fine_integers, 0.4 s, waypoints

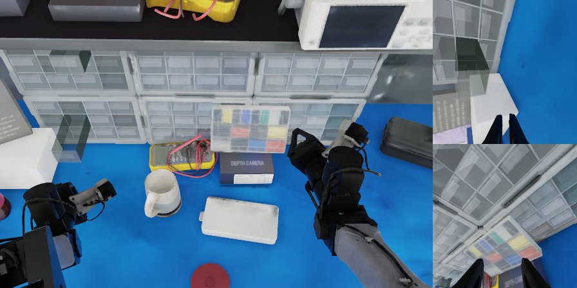R 369 -197 209, 97 13 -19, -4 -70 -72, 44. L 318 345 76, 87 22 -44, -38 -27 -89, 10. Camera -141 -2 820, 63 0 -78, 1 -100 1
36890,-19749,20889,-19372,6858,-15099,4412,31782,34517,7606,-18015,11793,-9172,952

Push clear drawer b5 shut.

36892,-19749,20884,-19382,6863,-15089,4540,35487,36554,11614,-14933,11539,-9387,840
